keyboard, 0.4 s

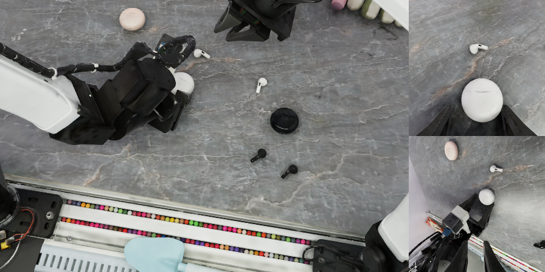R 31 521 429, -57 81 11, 78 58 -23, 21. L -63 680 420, 38 64 66, 85 3 -52, 60. Camera 695, 0 90 44, 100 0 0

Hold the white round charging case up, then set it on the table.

R> x1 L> d2 f9 w1
